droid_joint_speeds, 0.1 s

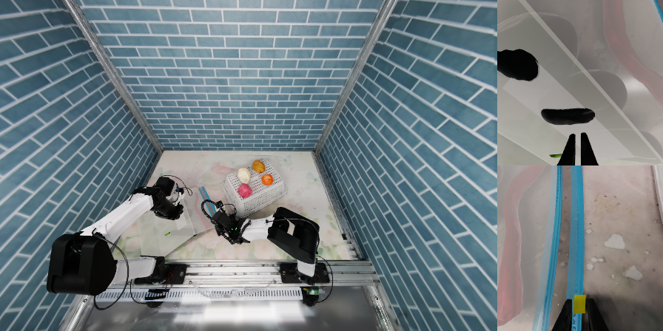R joints 65 109 51 8 15 31, 225 77 16, 50 46 -73, 52 -83 -18, 15. L joints -3 79 50 -57 3 6, 227 282 70, 6 -6 -100, -17 -98 5, 6. Camera -57 -61 801, 64 -1 -77, -1 -100 1

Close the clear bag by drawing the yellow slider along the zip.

[-0.20, 0.37, 0.57, -0.16, -0.13, -0.16, 0.91, 0.01, 0.00, 0.00, 0.00, 0.00, 0.01, 0.94]
